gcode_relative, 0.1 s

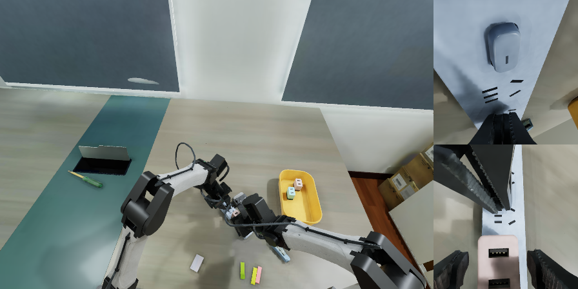R 279 -43 63, 49 41 -77, 65 -76 0, 44. L 326 -4 42, -18 -53 -83, 61 -72 33, 0. Camera -80 39 838, 69 2 -73, 7 -100 3

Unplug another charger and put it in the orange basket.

T1 G91 G1 X0.0 Y0.0 Z0.0 A-0.1 B0.1 C0.1 S40.1
